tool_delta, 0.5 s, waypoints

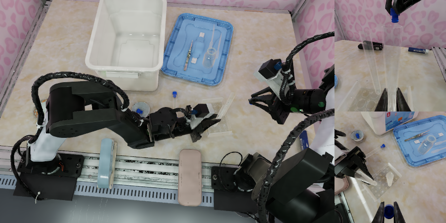R 241 518 270, -58 71 41, 59 1 81, 14. L 155 623 256, 96 8 25, 26 0 -97, 13. Camera 704, 0 91 41, 100 0 0

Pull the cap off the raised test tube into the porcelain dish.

R500500500500500500486 L491499498500500500487
